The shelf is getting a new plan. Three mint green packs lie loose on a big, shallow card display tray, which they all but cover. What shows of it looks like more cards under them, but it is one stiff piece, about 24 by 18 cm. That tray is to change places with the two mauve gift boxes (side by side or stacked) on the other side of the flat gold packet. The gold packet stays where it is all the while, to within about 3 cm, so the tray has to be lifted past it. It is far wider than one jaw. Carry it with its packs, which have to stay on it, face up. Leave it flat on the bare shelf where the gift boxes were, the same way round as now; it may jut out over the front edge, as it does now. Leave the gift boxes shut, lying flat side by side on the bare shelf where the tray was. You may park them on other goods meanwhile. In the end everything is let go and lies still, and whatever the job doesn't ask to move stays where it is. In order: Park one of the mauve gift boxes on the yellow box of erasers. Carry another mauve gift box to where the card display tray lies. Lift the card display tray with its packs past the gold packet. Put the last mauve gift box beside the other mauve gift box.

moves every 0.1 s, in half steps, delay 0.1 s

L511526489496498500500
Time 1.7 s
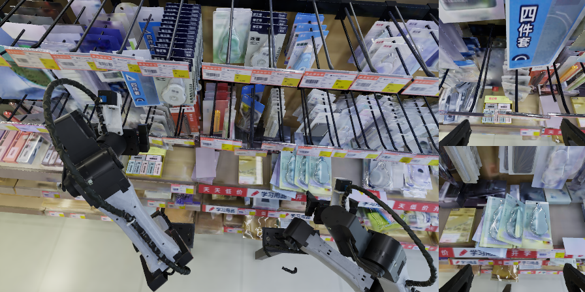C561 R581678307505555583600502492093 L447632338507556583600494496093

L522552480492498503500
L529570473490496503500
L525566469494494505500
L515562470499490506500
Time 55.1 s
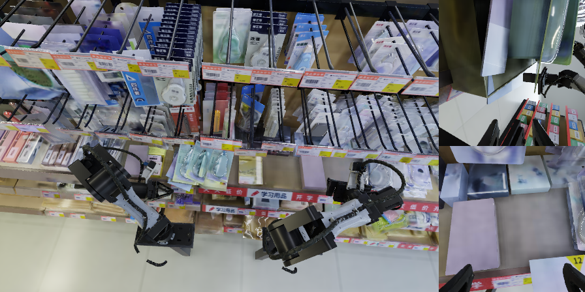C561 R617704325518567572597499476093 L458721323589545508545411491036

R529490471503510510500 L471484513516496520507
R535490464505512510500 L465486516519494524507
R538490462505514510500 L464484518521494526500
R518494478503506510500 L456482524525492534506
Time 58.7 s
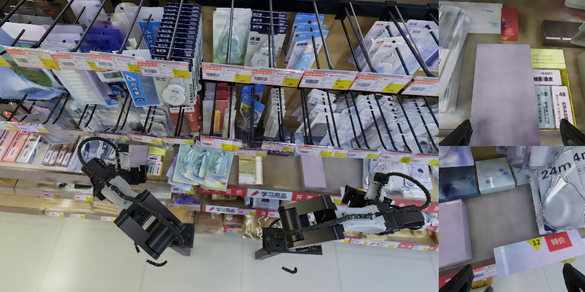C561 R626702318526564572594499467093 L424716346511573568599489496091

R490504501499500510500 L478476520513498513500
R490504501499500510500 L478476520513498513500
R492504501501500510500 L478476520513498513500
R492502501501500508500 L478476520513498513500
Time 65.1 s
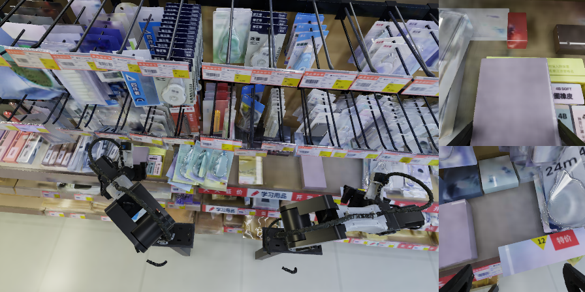C561 R625702319523565572594503467093 L422722352505570571600495498077

L498480442
L533480448498506496500
L566480455497506492500
L590482473495502492500
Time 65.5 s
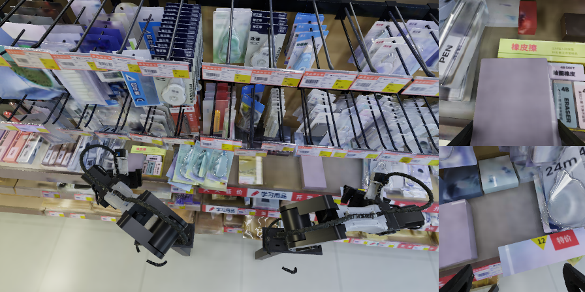C561 R625702319523565572594503467093 L420719343500571570600497503077

L603494490489496491500
L599502480487486487500
L576500460486472485500
L550486437491460491500
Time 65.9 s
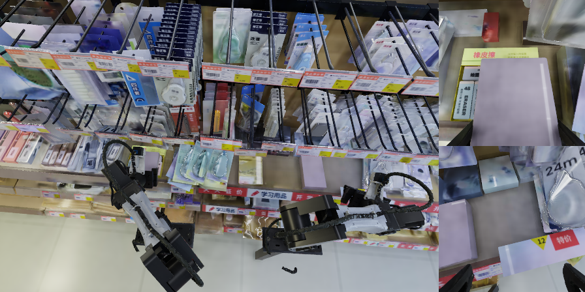C561 R625702319523565572594503467093 L437713342503571570600498498077

L541478428493458493500
L543472423495464492500
L539460426497470494500
L531458445500480496500
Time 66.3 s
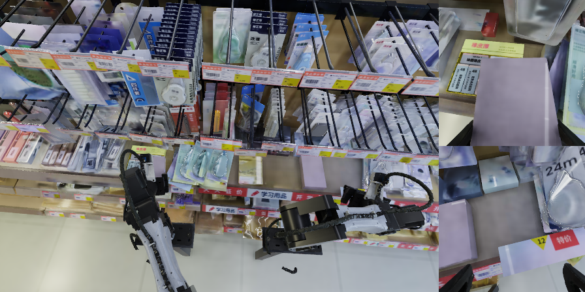C561 R625702319523565572594503467093 L447707333495569572600498509077

L522460462502486498500
L514476479500488498500
L513482489502492500500
L514480499506494499500
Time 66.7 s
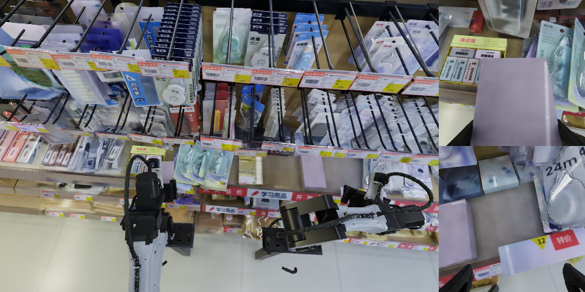C561 R625702319523565572594503467093 L456703326501571570600496503077

L513478505508494499500
L515478509510492499500
L519480512510494499500
L525482514510494499500
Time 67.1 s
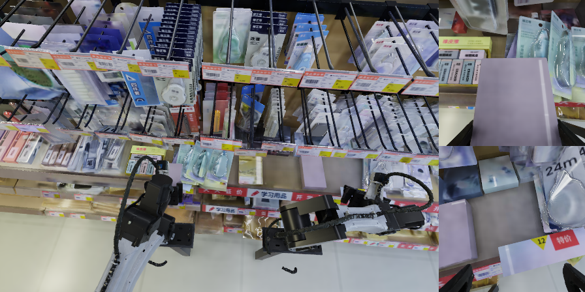C561 R625702319523565572594503467093 L463703324509572569600495493077

L528480515510490497500
L534480515512490495500
L544480516513490493500
L554480513513490493500
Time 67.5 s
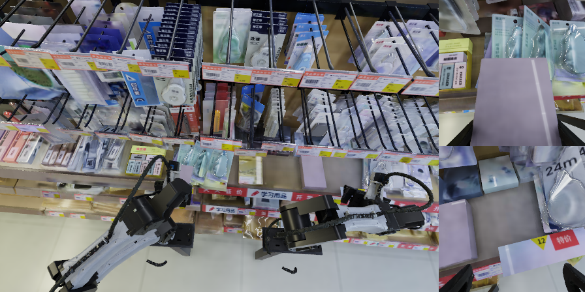C561 R625702319523565572594503467093 L472703323514573567599496485077

L565478510515488490500
L552474513515486490500
L558472514517484486500
L564472514517482486500
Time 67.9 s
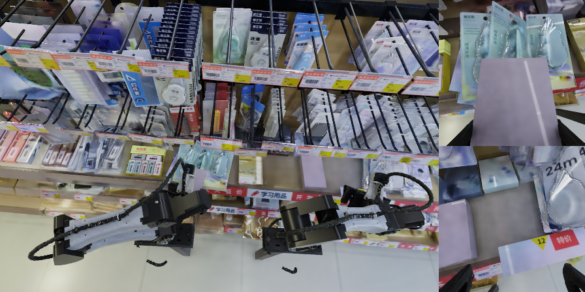C561 R625702319523565572594503467093 L481704321515574566598496482077

L573474509515488488500
L583476510515490488500
L584476514515488488500
L586474516515490488500
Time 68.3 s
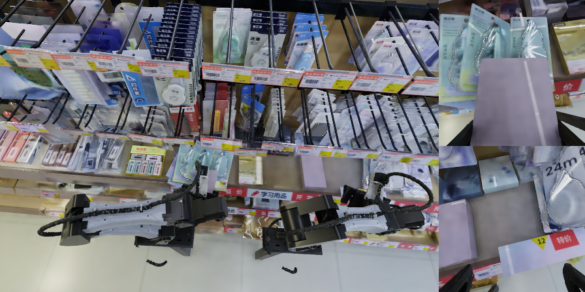C561 R625702319523565572594503467093 L494704320514573566598497483077

L590482519515490490500
L589490525513490491500
L589494529515490492500
L563490526515492492500
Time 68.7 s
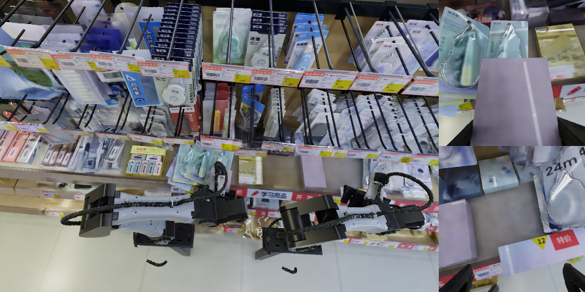C561 R625702319523565572594503467093 L506705321512574566599497485077

L563490532516492494500
L566490538514492497500
L581494544514492499500
L585496548514490499500
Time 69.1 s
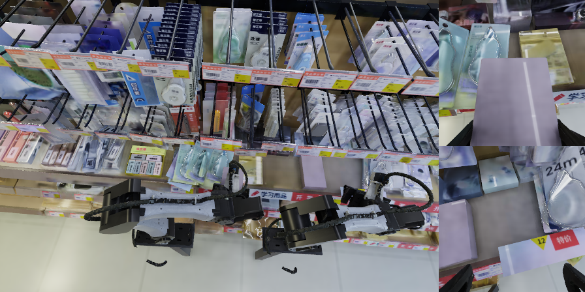C561 R625702319523565572594503467093 L517707323512573567599496486077

L581498550512492501500
L580498552512492503500
L579500550512492503500
L579502548511494505500
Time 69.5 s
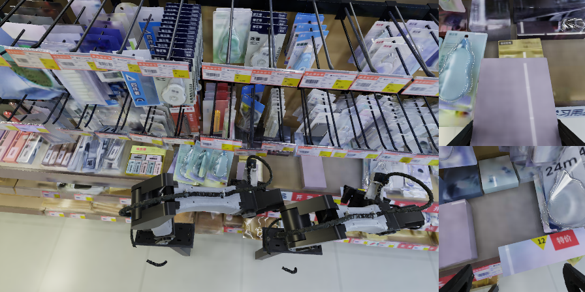C561 R625702319523565572594503467093 L532709329510573568599495490077

L577504547511494505500
L575504545511494505500
L574508541511494507500
L570510539509494509500
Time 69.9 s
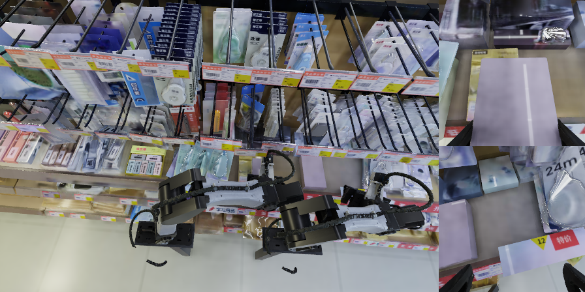C561 R625702319523565572594503467093 L549710334510572568600494492077

L568514535509494511500
L564516536509494511500
L556518533509494509500
L547526531509494509500
